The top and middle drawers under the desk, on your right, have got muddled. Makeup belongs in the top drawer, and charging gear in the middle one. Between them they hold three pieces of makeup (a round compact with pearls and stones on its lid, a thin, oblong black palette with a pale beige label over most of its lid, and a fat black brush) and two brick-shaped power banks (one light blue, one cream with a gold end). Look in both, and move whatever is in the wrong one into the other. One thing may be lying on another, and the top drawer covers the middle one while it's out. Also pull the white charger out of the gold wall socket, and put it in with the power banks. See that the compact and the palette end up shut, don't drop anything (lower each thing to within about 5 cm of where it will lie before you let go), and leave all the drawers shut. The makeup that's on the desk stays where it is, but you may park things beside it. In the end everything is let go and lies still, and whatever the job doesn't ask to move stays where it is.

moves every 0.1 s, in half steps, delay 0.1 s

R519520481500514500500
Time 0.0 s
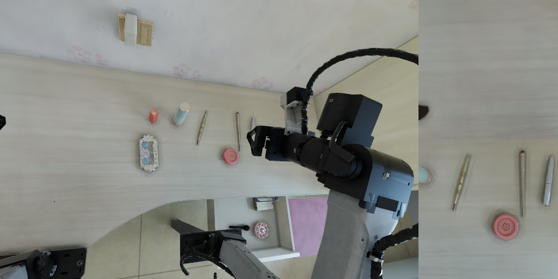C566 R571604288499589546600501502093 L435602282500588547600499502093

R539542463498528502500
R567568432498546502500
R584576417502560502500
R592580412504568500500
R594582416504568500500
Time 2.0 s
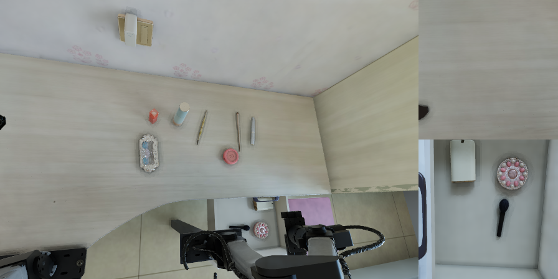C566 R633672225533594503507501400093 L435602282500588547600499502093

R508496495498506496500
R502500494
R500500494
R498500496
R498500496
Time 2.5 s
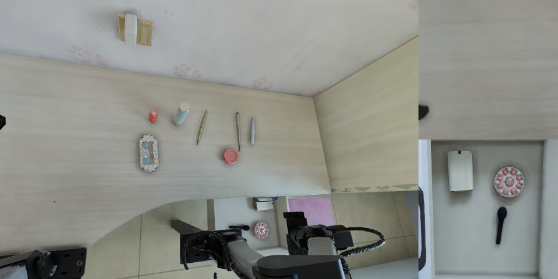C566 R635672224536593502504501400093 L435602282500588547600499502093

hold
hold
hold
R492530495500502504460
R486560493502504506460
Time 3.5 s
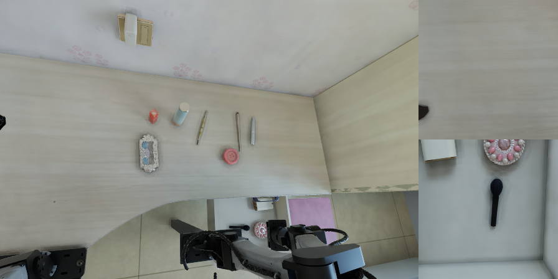C566 R626696220521598499499499400043 L435602282500588547600499502093

R507634490504508498500
R507634492504508498500
R507634492506508498500
R518616495506506496500
R520598497506504494500
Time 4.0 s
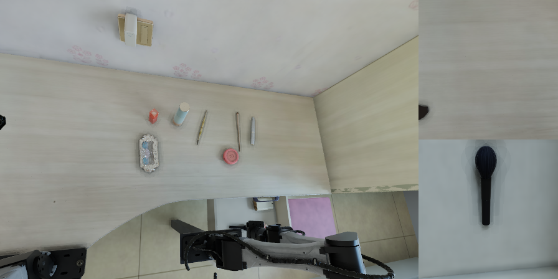C566 R619726216510599497492498400043 L435602282500588547600499502093

R522554503505502492500
R514524505504500494500
R508504507504498496500
R499504508
R491504507
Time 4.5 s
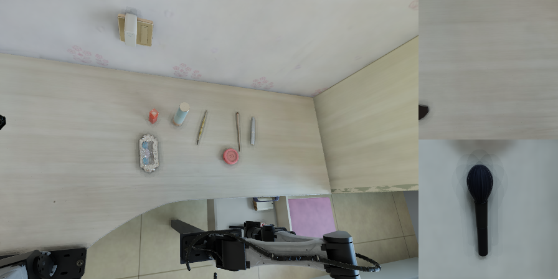C566 R623735215514599497490498400043 L435602282500588547600499502093

R489504507
R489504507
R492504505
R492504503
R494504502
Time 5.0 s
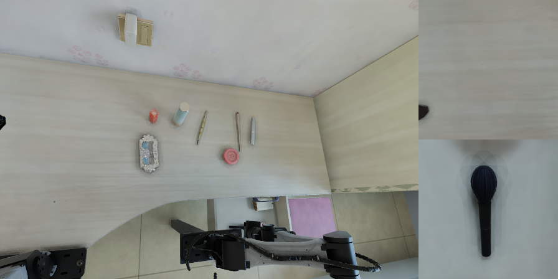C566 R623735216514599499490500400043 L435602282500588547600499502093

R496502500
hold
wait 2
R504530502
R510562505
R518588507
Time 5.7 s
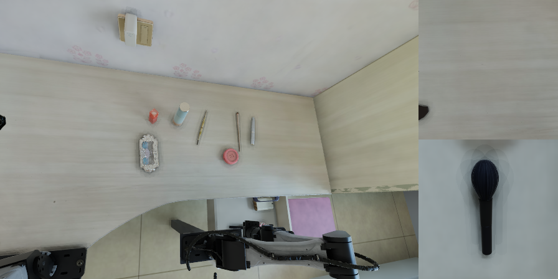C566 R622738216512599499491500400043 L435602282500588547600499502093

R526592508
R528572506500500494500
R526554506501500492500
R520542505500500494500
R518542505
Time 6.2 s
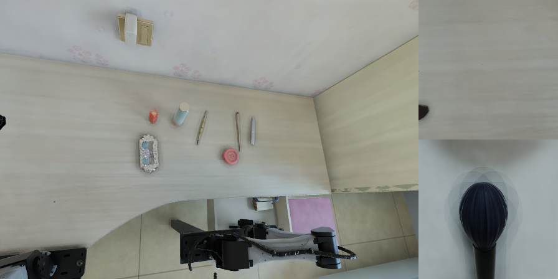C566 R625755217511599499491500400043 L435602282500588547600499502093

R514528505
R508512505
R506500504
R508498505
R506498504
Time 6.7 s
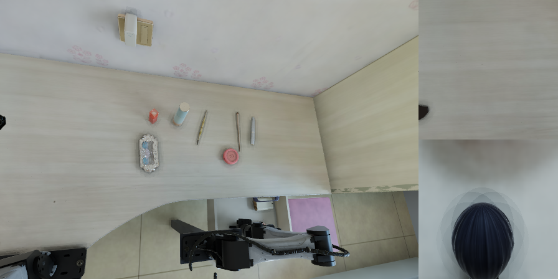C566 R626760217512599499491500400043 L435602282500588547600499502093

R506498504
R506498504
R504500504
hold
hold
hold
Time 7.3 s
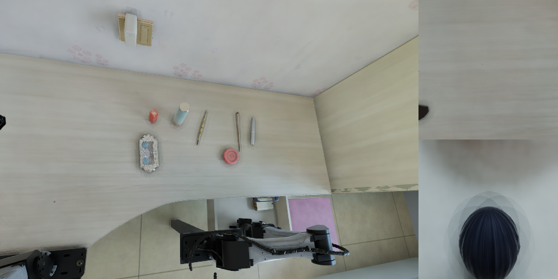C566 R626760217513599499492500400043 L435602282500588547600499502093

hold
R502500500500502500460
R500500500500500500460
R500500500500500500480
R500500498500500500488
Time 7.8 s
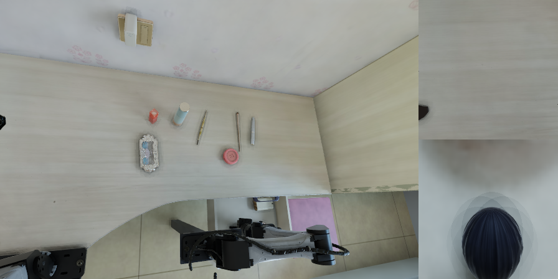C566 R626760217513599499491501400013 L435602282500588547600499502093

R500500498500500500488
R500500500498500500488
hold
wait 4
R496472498
R492442499
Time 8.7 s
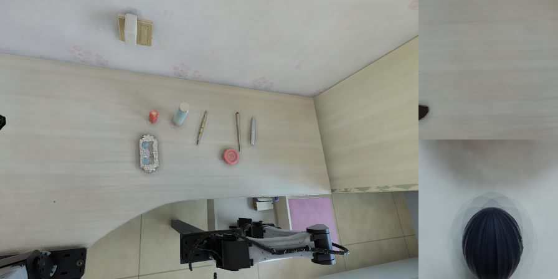C566 R626760218513599499491501400013 L435602282500588547600499502093

R488394501
R502358504
R515336511500498494490
R513334515
R503336522
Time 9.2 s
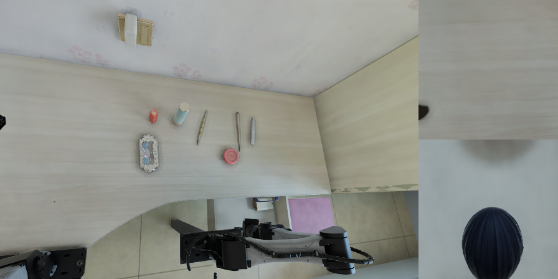C566 R625737219515599500491501400013 L435602282500588547600499502093

R492340528500498506490
R482344529499498512490
R476346528497498514490
R472348528497500518490
R474348530495500518490
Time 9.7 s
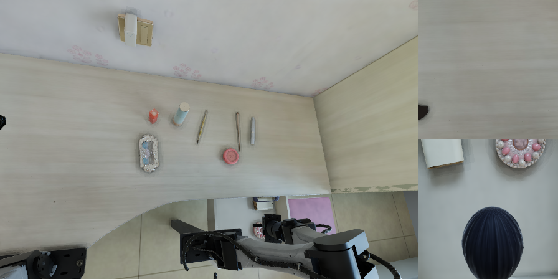C566 R630703226520598502495503400013 L435602282500588547600499502093

R481352543495500518490
R482356555493500518490
R489374575493500518490
R494388590493502516490
R503410604491504511490
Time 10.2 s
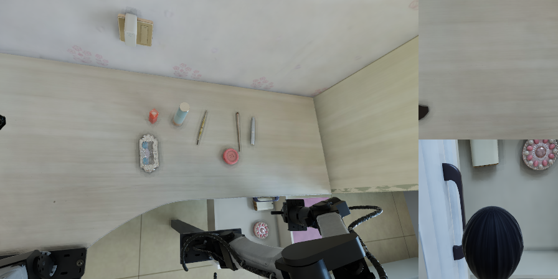C566 R634674242518598504500504400013 L435602282500588547600499502093

R512432615491504511490
R520462622489506511490
R526478622489508509490
R532482624492508505490
R536482627492506503490
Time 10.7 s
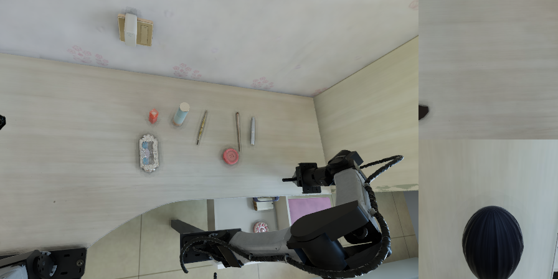C566 R640663272514599504504504400013 L435602282500588547600499502093

R534500617492506501490
R531522602492506501490
R513552551490506503490
R505568510490506503490
R501558486492506501490
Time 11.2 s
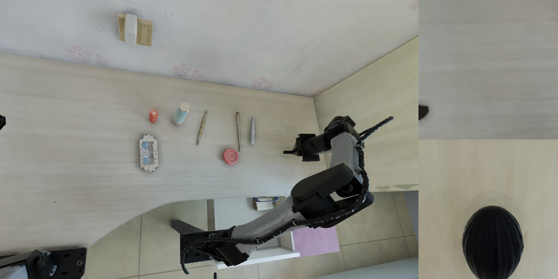C566 R646668296512599503504503400013 L435602282500588547600499502093

R507544488494504496490
R513526493496502494490
R515514493496502494490
R513508491
R509506489
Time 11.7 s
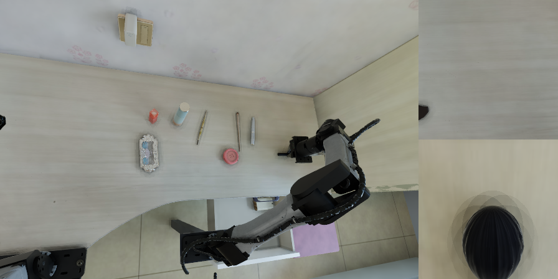C566 R645675296512599502503502400013 L435602282500588547600499502093

R507506486
R507508486
R505506488
R503504492
R500502494
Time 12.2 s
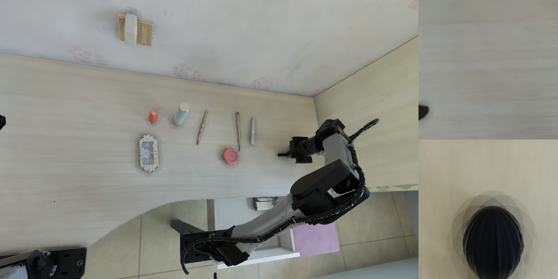C566 R646675295513599500502500400013 L435602282500588547600499502093

hold
hold
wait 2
R502500500502500500540
R500500500502500500540
R500500500502500500540
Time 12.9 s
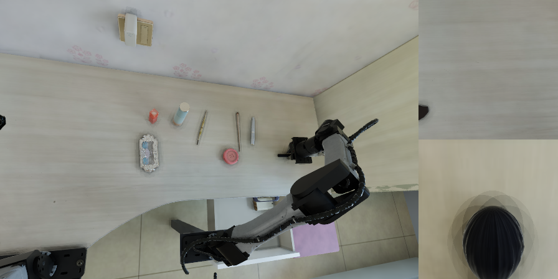C566 R646676295513599500502499400036 L435602282500588547600499502093

R502498500502500500540
R502496502502500500537
R502496502502500500518
R500496502
R500496502
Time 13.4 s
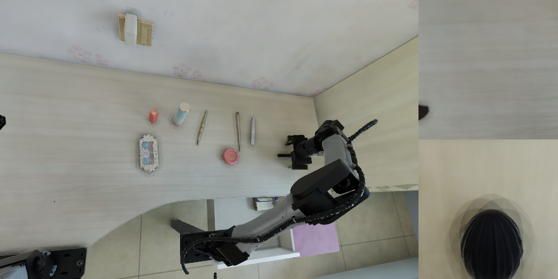C566 R646676295514599500502500400093 L435602282500588547600499502093

R500496502
R500496502
R500470502
R498444502
R500414504
R502388504
R500388464
R497398420
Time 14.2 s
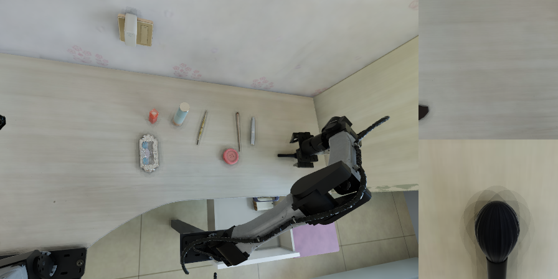C566 R648668296514599500502500400093 L435602282500588547600499502093

R495432369498500498500
R499464344
R501490342498494496500
R510498352503492490500
R517504363505488486500
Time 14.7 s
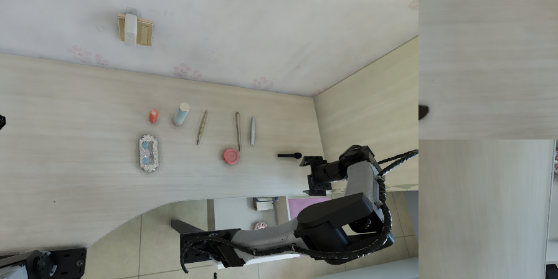C566 R646660266511599497497497400093 L435602282500588547600499502093

R521508367507488484500
R524528375507486484500
R524548381505486484500
R523578399505484484500
R526594416503484482500
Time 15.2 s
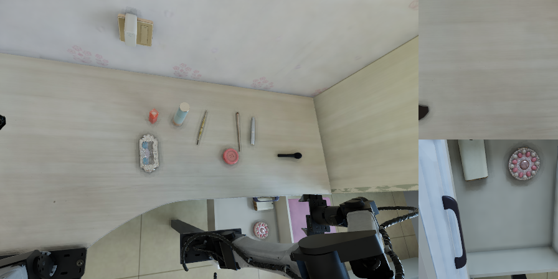C566 R646669235512599498495498400093 L435602282500588547600499502093

R532612440505484478500
R537628454503484478500
R536646468503486480500
R538648474503488480500
R544646479503490478500
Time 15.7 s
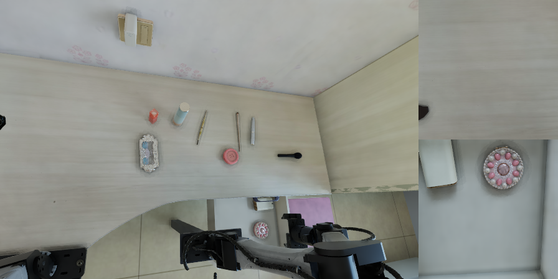C566 R644696220514599498498499400093 L435602282500588547600499502093

R546644477504492476500
R546642477504492476500
R542642477504494476500
R547630483501494478500
R559618488502494476500
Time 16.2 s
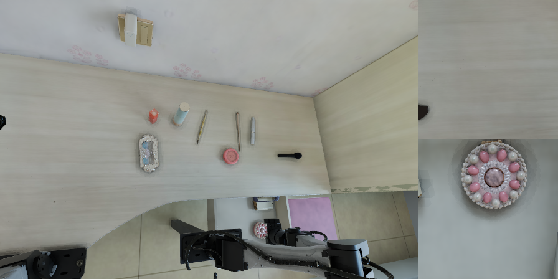C566 R643728214516599500499500400093 L435602282500588547600499502093

R568594497501494478500
R562582500501494482500
R544548503503494486500
R526524504503496492500
R510506505502496494500
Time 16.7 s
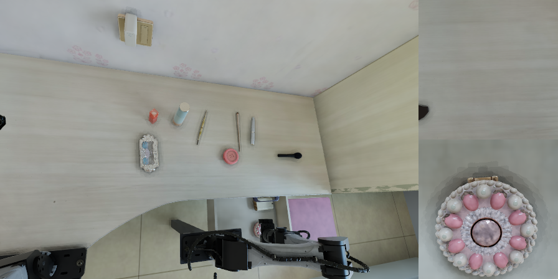C566 R651746212524597500500500400093 L435602282500588547600499502093

R508504505
R506506504
R504506506
R500506504
R498506504
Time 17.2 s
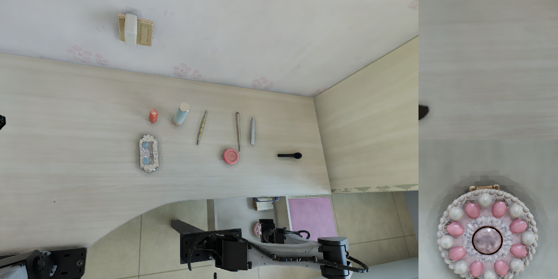C566 R653746213526596500501500400093 L435602282500588547600499502093

R500504502
hold
hold
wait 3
R506508500
R512516501
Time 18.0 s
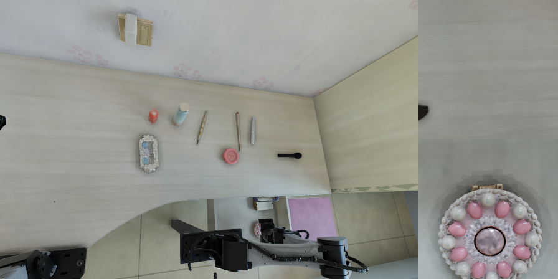C566 R653747213527596501502501400093 L435602282500588547600499502093

R516522501
R512524503
R504526504
R500526504
R496528502500500506500
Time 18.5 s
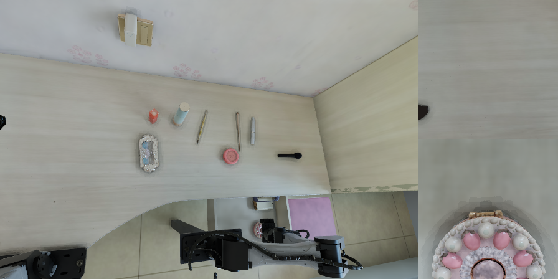C566 R657751213529596501502501400093 L435602282500588547600499502093

R496528502500500506500
R496526502
R496526502
R496526502
R498526502
